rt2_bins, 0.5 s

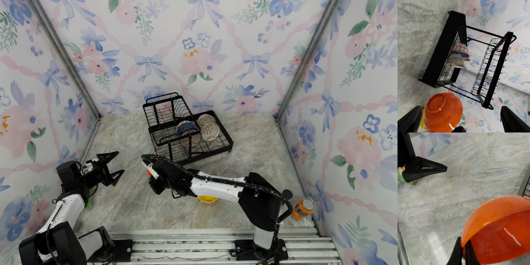R 242 140 143, 36 67 -65, 81 -57 -15, 4. L 301 289 173, 76 -59 -26, 36 6 93, 93. Camera -125 -42 895, 64 -2 -77, -1 -100 2

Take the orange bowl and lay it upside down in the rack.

0 136 144 121 139 131 125 255 128 128 128 128 128 128 0
